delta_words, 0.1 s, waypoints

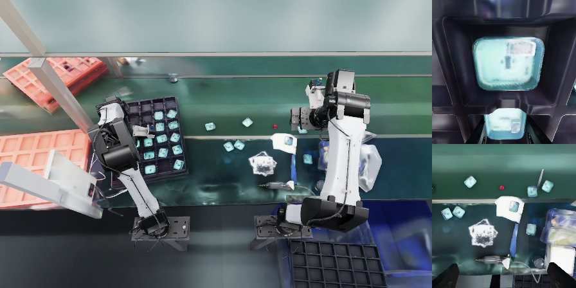R 302 624 431, -1 90 44, 100 1 1, 95. L -354 890 496, 0 100 -1, 19 -1 -98, 41. Camera 929, 1 87 49, 100 -1 0

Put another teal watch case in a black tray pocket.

R right 0 open 1 L right 41 up 53 near 1 ccw 1 open 2
